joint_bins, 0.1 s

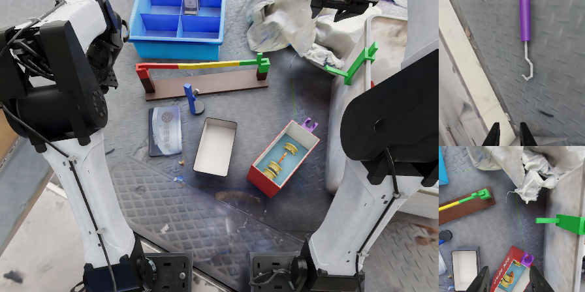R joints -3 121 137 -86 4 9, 456 -200 349, 33 -7 -94, -21 -98 0, 40. L joints 10 139 114 -73 -41 -17, 413 351 153, -22 63 -74, 32 -67 -67, 21. Camera 56 4 659, 39 0 -92, -1 -100 0

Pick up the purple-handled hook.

128 128 128 128 128 128 107 131 127 121 143 119 140 54
